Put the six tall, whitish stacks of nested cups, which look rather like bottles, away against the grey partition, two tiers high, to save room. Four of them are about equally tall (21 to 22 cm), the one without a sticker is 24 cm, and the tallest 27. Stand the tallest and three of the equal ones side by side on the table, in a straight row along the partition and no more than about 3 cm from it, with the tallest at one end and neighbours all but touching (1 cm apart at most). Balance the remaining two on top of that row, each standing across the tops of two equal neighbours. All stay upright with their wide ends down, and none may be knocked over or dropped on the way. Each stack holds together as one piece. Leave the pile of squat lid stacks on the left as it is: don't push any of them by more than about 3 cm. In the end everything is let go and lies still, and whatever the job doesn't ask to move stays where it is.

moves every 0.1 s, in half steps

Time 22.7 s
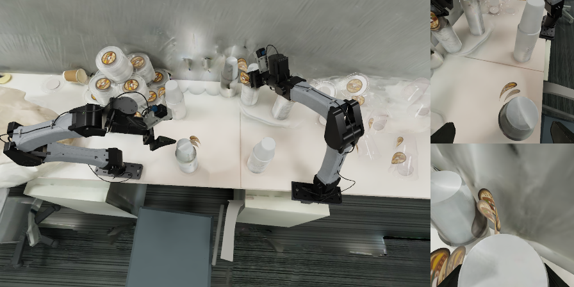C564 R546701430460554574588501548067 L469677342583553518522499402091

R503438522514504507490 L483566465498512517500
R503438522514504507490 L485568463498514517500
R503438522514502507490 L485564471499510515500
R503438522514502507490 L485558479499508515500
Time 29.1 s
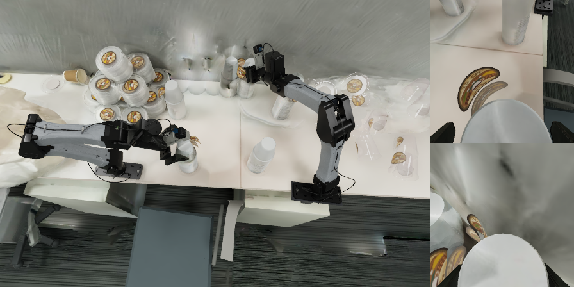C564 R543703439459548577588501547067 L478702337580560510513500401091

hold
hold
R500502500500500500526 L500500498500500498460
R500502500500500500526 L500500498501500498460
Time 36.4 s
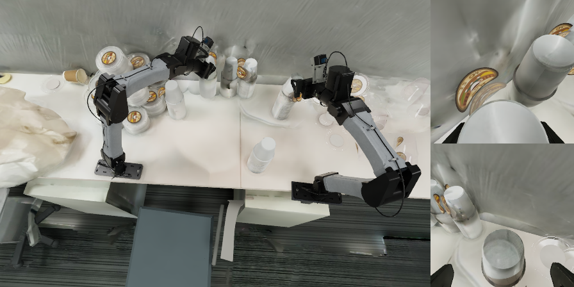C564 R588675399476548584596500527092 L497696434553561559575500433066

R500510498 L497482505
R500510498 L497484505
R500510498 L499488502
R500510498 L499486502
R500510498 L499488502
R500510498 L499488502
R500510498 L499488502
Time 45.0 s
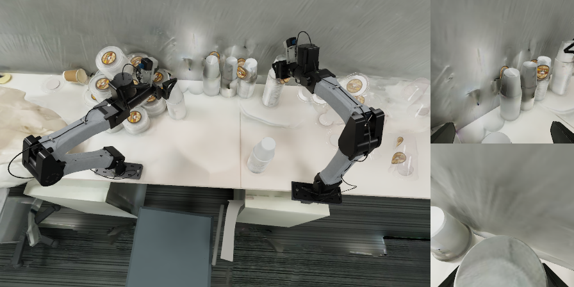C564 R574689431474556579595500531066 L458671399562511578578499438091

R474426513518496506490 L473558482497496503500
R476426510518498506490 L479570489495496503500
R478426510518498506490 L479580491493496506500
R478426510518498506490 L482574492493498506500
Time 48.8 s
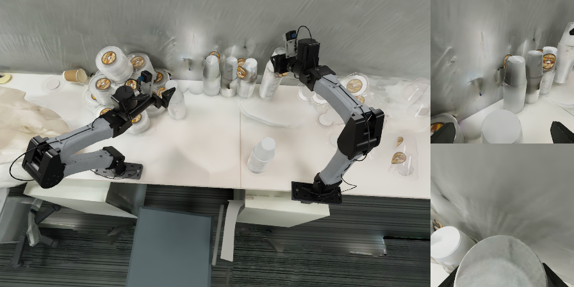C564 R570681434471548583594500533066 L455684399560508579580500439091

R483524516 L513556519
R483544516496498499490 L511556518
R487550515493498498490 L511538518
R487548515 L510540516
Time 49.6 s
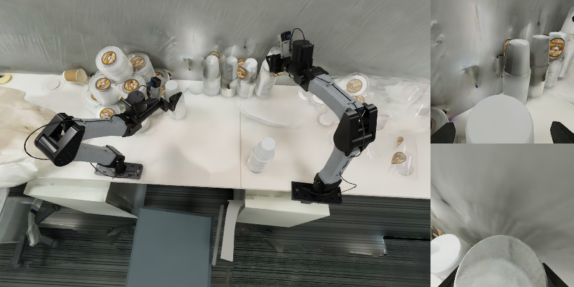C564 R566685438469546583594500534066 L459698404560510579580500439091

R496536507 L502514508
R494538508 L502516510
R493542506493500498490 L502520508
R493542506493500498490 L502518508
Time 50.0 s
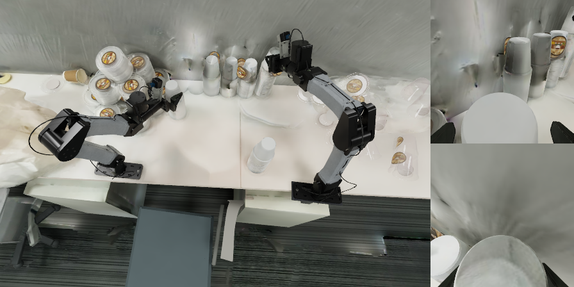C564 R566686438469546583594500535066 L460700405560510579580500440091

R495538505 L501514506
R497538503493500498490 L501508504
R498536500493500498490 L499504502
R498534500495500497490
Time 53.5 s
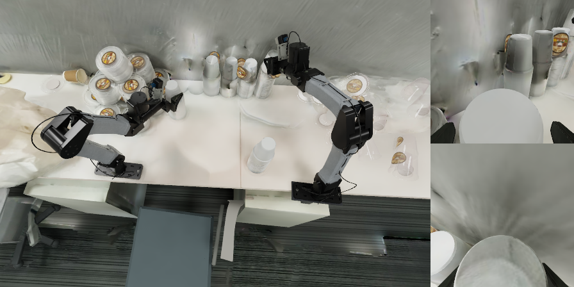C564 R566690439469548582594500535066 L460701406560511579580500440091

R500504498
R500504498
R500506498
R500504498
R500506498
R500504498
R500506498
R500504498
R500506498
R500504500
R500506498
R500504498
R500504498
R500506498
R500506498
R500506498
R500506498
R500506498
R500506498500500500527 L500500500500500500460
R500506498500500500527 L500500500500500500460
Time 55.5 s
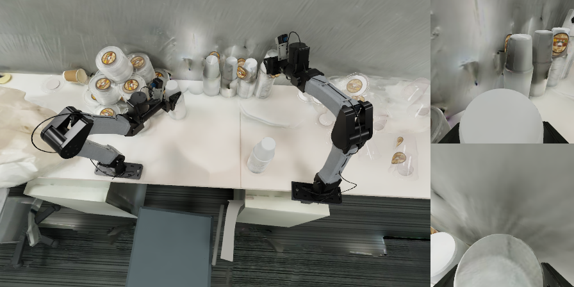C564 R565689439469546583594500535081 L460701406560511579580500440069

R501506498498500499520 L500500500500500500469
R505512497 L500500500500500500475
R505510497 L500500500500500500475
R505510497 L500500500500500500475
R511498479 L500480500
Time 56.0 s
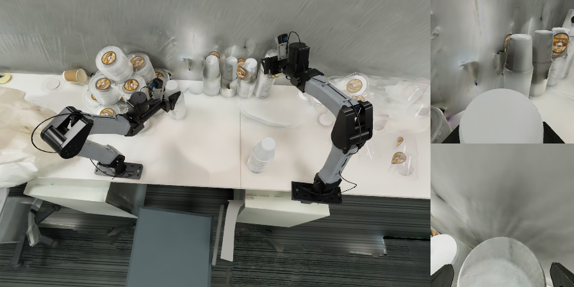C564 R565689439469546583594500535091 L460701406560511579580500440066

R518486463 L500458500
R526464438 L504430501
R532432422 L511406503505502495490
R530418414507496502500 L528392505510504491490
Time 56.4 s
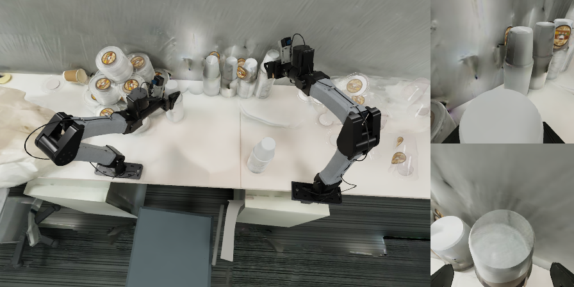C564 R568686431469549582594500535091 L460700405559520578580500440066

R526426413509492504500 L547376507516508488490
R520450415507488502500 L557368507517510486490
R512480441502488500500 L544390502517508486490
R505490437502484500500 L552404502514510488490
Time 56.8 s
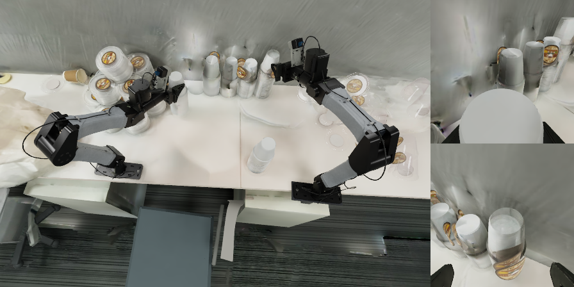C564 R571676419465543583593501538091 L466689407562517576577500437066

R502496425502478500500 L565416503510512491490
R500488409504474501500 L583408502510516491490
R500478432506478501500 L562414501512512489490
R495482431509476502500 L564414501512510489490
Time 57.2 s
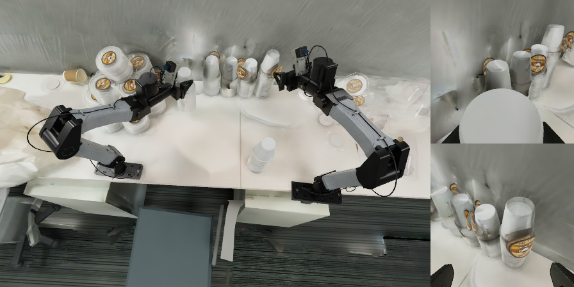C564 R571674408457540581589501546091 L475684408567516572573500432066

R492498424507472502500 L572416501510512491490
R490506408507468502500 L585408504510514491490
R487496406509464504500 L582398507510512489490
R487492406511462503500 L578390508510510489490
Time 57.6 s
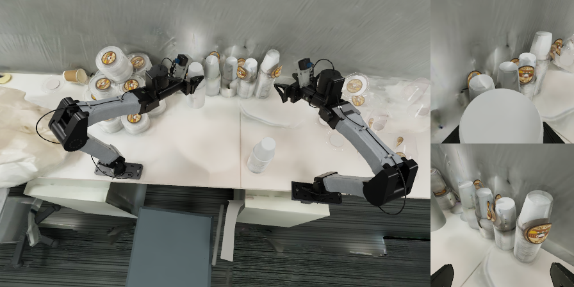C564 R569674395445535576581502558091 L487678410571518568569500428066

R486494409509462504500 L576388506510510489490
R486498411509462504500 L568380510511508487490
R489500414508462506500 L559374512511506487490
R494504415508462506500 L555372513510504489490
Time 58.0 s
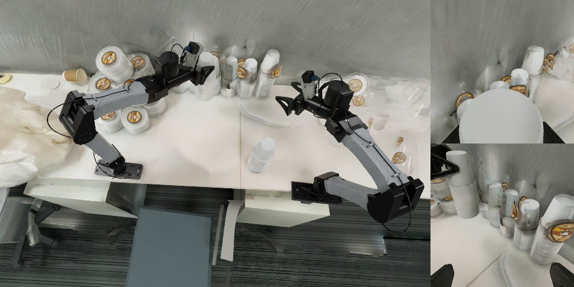C564 R567672381431529567570502572091 L497668413573518565567500425066

R494504415506462507500 L545366516510504489490
R494502415506460507500 L539364517511502487490
R494502415506460507500 L533362519511500487490
R493508413503460505500 L530366523511500487490
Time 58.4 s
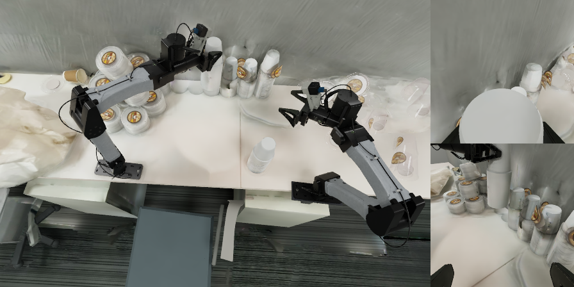C564 R567671369419522555556501583091 L504655418574518565566500425066

R493510411501458506500 L528368528511498487490
R492508418501460506500 L525378527512498489490
R493508413501458506500 L525390533510498489490
R491510405501454506500 L521400544510496489490
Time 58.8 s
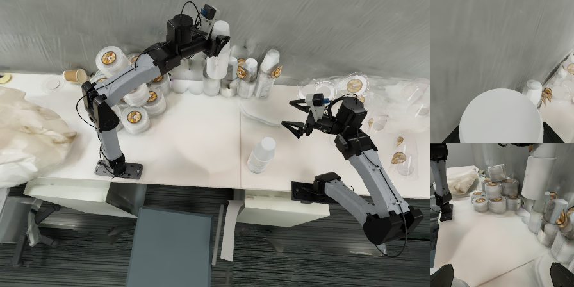C564 R566671357410518539540502592091 L510644424574517565566500425066

R494508423501462506500 L511416538510494489490
R492510424501460506500 L503436538510494489490
R494512425501460506500 L498446535508494490490
R494518434499464504500 L495448532510494489490
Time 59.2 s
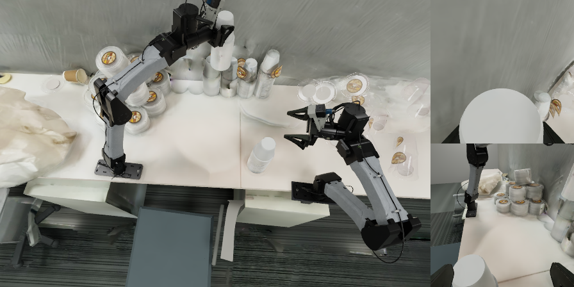C564 R564671345403514522522501598091 L513641432572516567568500427066

R492520444501468506500 L494454526508494492490
R489524455501474504500 L494454518508496492490
R489526464499476502500 L493450512510496491490
R490522467499480502500 L492450508510496489490
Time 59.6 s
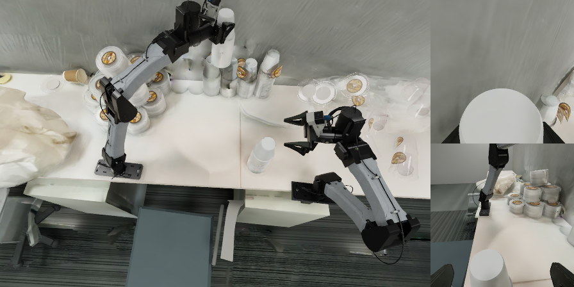C564 R563674340401512511511501599091 L513642436571517569570500428066

R494516475500484502500 L490450502510498491490
R493518481499488502500 L489448498510498491490
R492518485498490500500 L491446496510498489490
R493522487496492499500 L491444496510498489490
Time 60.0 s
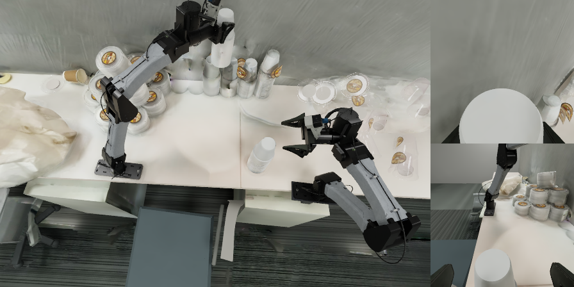C564 R562676338401511507506499600091 L513643437570517569570500429066

R494524491496494499500 L490444494510498489490
R494522493496496499500 L490444494510498491490
R497520495494498499500 L490446494510498491490
R500514498494498499500 L490446494510498491490
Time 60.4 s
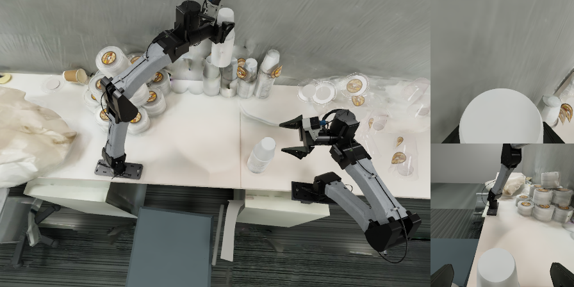C564 R561677337401511504504498600091 L513642437570517569570500429066

R500512500494500499500 L490448494508498492490
R500510500 L490448494508498490490
R502512500493500498500 L490448494510498489490
R501512498493500498500 L490448494510498491490
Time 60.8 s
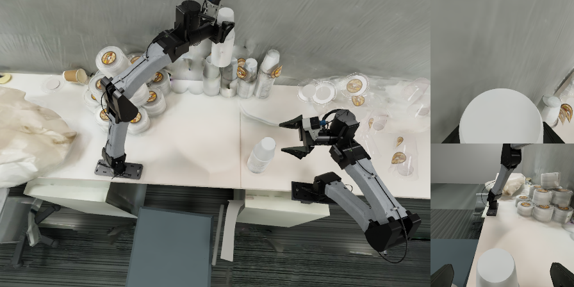C564 R561677338401510504504498600091 L513642437571516569570500429066

R501512498493500498500 L490450494508498492490
R502510500 L490452494508498492490
R502510500 L490450494508498492490
R502510500 L490450494508498492490
R500510500 L490450494508498492490
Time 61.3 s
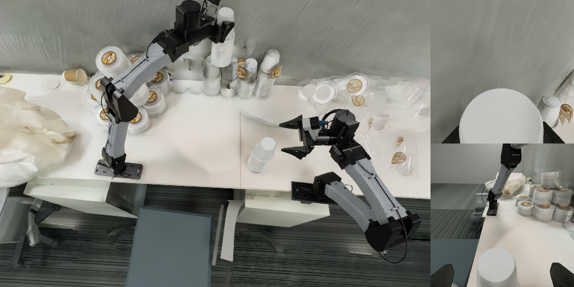C564 R561678337401511504504499600091 L513642437571516569570500429066

R500510500 L490450494508498492490
R500508500 L491450496508498492490
R500508500 L491450496508498492490
R500508500 L490450494510498491490
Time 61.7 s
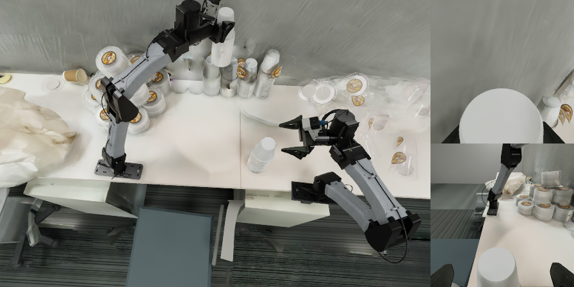C564 R561678337401511504504499600091 L513642437571517569570500429066

R500508500 L490452494508498492490
R500508500 L490452494508498492490
R500506500 L490452494508498492490
R500506500 L490452494508498492490
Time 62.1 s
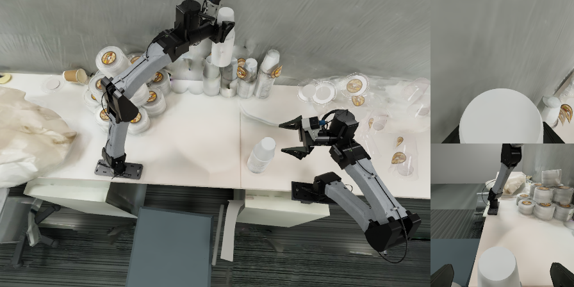C564 R561678337401511504504500600091 L513642437571517569570500429066

R500504500 L490452494508498492490
R500504500 L490452494508498492490
R500504500 L490456494508498492490
L493468496507498494490
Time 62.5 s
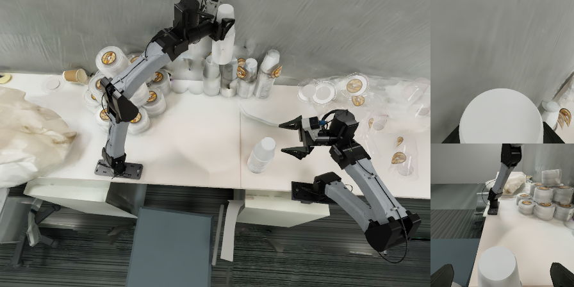C564 R561678337401511504504500600091 L513639437571514569570500429066

R500504500 L493478498
L495480495
L495480495
L495480495
L495480495
L495480495
R485526498500486500500 L492490510503498495490
R472552495502472501500 L489500523505496495490
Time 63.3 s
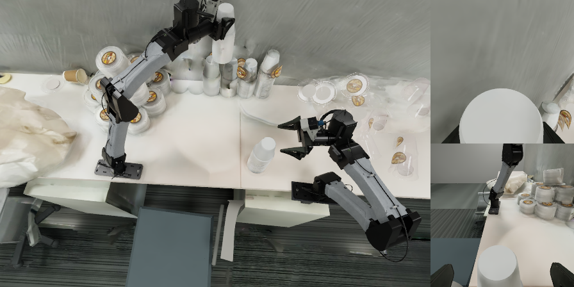C564 R559681338401511501501500600091 L512637438571511570570500429066

R476548494500474500500 L489504523503496497490
R477546489500478502500 L493528522
R478534485507482504500 L500546516497496503490
R477536483505484503500 L505554513
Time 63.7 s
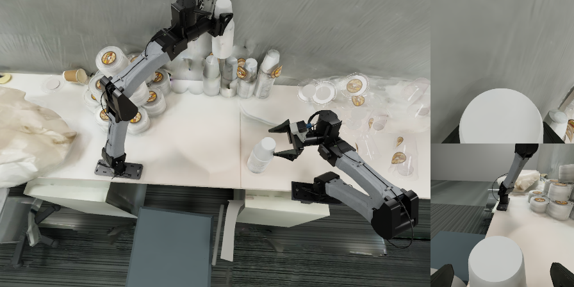C564 R555690337401511491491500600091 L511638441570507572572500430066

R483534490498488500500 L502550510495498505490
R486526493500492502500 L497536503
R487518497 L494526501
R489518497 L491530498
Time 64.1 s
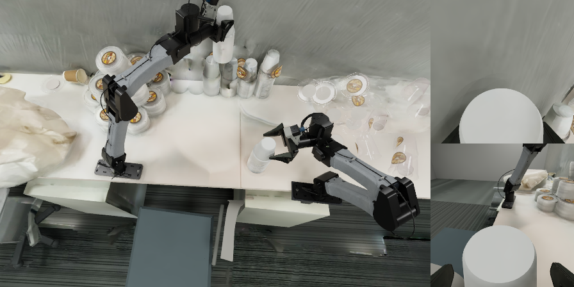C564 R552695336402511486486499599091 L513645443569510571572500430066

R492514500 L488520495
R494510501 L487500491
R497504503 L485502487
L485508489
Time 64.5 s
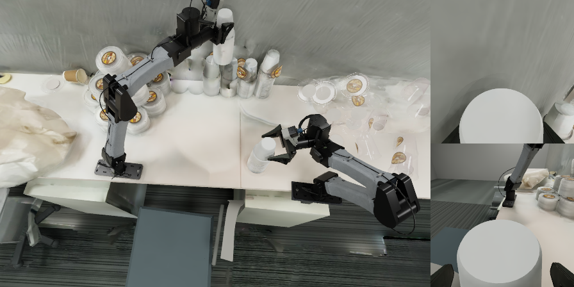C564 R551697336402511486486500599091 L513647443569509572572500430066

R499496502 L487514489
R498496500 L487514491
R498496500 L488514493
R500496502 L490514492
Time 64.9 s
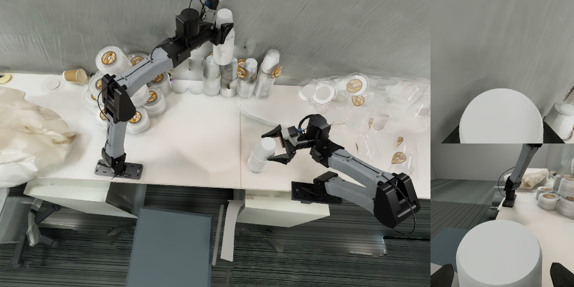C564 R551697336402511486486500599091 L512647443569507572572500430066

R500496502 L490514492
R500496502 L490514492
R500496502 L490514492
R500496502 L490514492
R500496502 L490514492
R500496502 L493514496
L496512499
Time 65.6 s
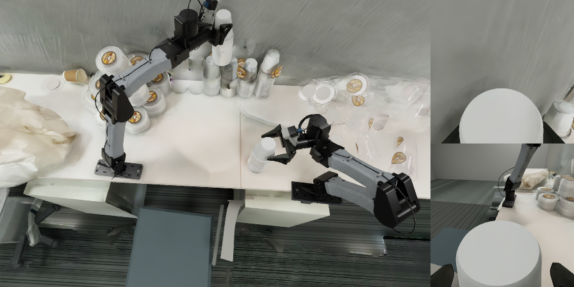C564 R551697336402511486486500599091 L511647442569508572572500430066

L498512500
L498512500
L498512500
L498512500
L498512500
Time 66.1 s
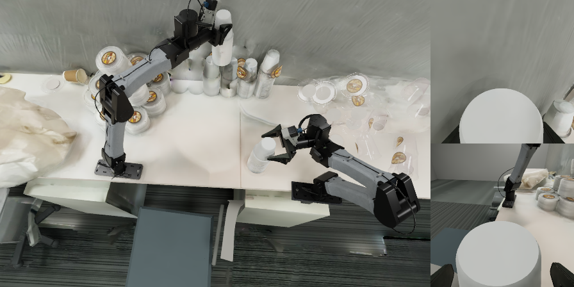C564 R551697336402511486486500599091 L511647442569508572572500430066

L500510500
L500510502
L500510502
L500510502
L500510502
L500510502
L500510502
L500508502
L500508502
L500508502
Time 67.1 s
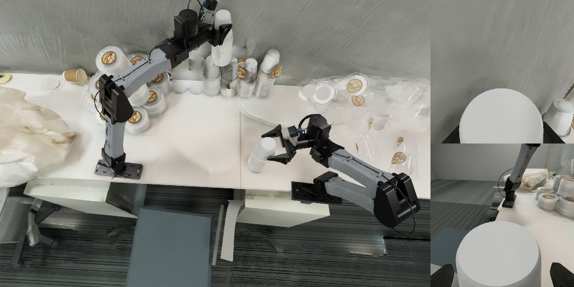C564 R551697336402511486486500599091 L511647441569508572572500431066

L500508502
R500498500500500500460 L500508502498500500527
R500498500500500500460 L500508502498500500527
R500498500500500500469 L500506502498500500520
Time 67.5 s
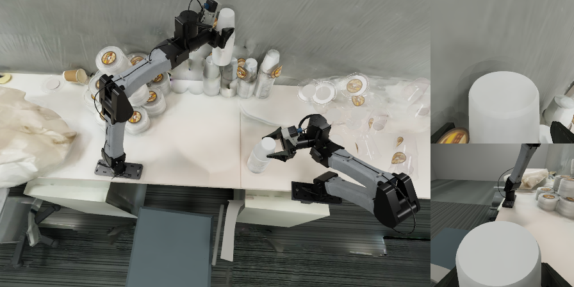C564 R551697336402511486486500599070 L511650442569511572572500431091

R500498500500500500471 L502492501
R500498500500500500471 L502490501
R500498500500500500471 L502488501
R500478500 L488482484
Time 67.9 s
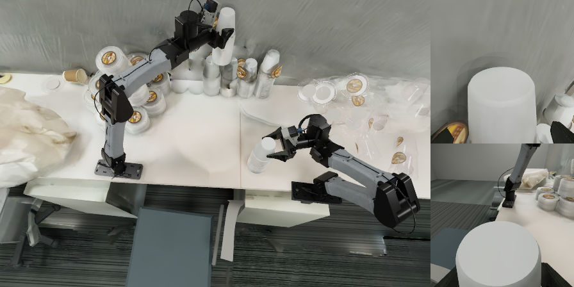C564 R551697336402511486486501599070 L511651441569512571572500431091

R500456500 L472476468
R499434504502502500490 L453464450
R497414511507504504490 L442440438507500494500
R496408516516506508490 L449434444508500492500
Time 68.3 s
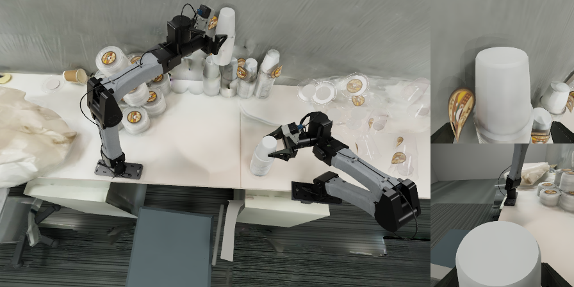C564 R551692336402514486487507599070 L503650434569514571572500431091

R493404529516512508490 L448446447507500494500
R494408541512518505490 L444472450500498500500
R492404553509524504490 L440488449497498503500
R494420545509520504490 L456484463
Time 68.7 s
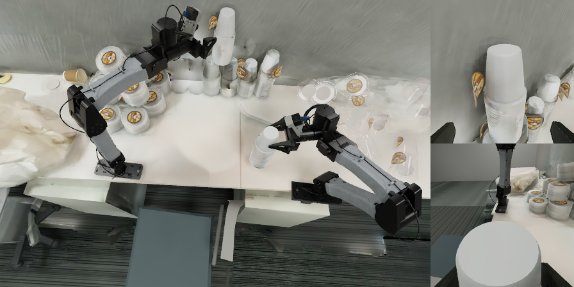C564 R550682341401513494495504600070 L494647425568517571572500431091

R494428553507524504490 L454480462500498500500
R494432561507528504490 L447490460497498503500
R495424573507532504490 L437498454495496505500
R496430561507528504490 L454486464
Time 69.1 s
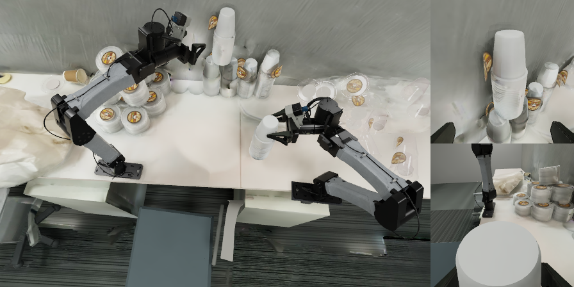C564 R549676348401514506506504600070 L484648418566522572574500432091

R499430564507530504490 L452486464498496500500
R498430568507532504490 L446500466495496503500
R497422579509534504490 L435508462493494506500
R499430562509528504490 L454496472
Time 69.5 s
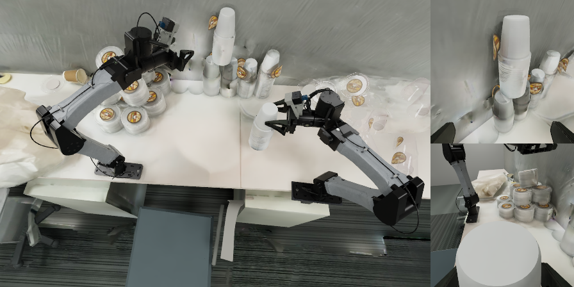C564 R548671357403515519520504598070 L474649411563528572575500434091

R499428562509528504490 L454494472497496503500
R500426566509530504490 L447504470493494506500
R498418577510534506490 L436510466491492506500
R501426562512528505490 L453498477498494500500
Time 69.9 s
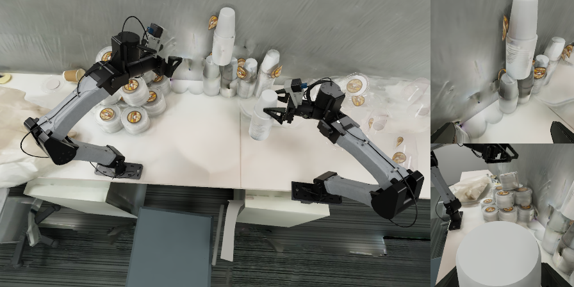C564 R548665367407516532533504594070 L463652405559535573578500437091

R501426564510530506490 L452496479498492500500
R498422568509530504490 L445508476493492504500
R496414577510534506490 L436514473491490506500
R498420560512528505490 L454500480497492503500
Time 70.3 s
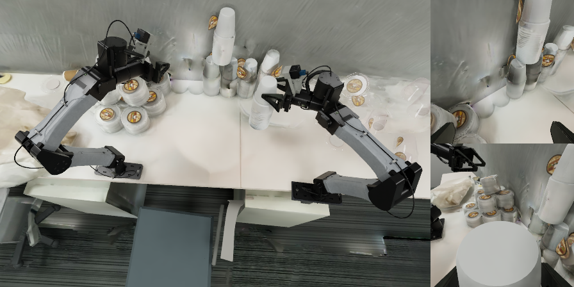C564 R547660377412517545546504589070 L452654399553541574581500442091

R500420560512528505490 L458498481498492500500
R498416568512530505490 L452508481497490503500
R497408579512534507490 L441514477493488504500
R500420558512526507490 L462502487498492500500
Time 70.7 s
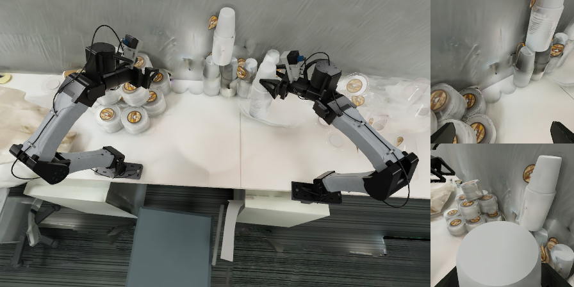C564 R547655388419518556558503582070 L442656395547545576585500447091

R502420557512526507490 L469498491500492500500
R499416564512528505490 L469506489496492501500
R498406577512530507490 L460512487494488501500
R501418555514524507490 L473502492500492500500
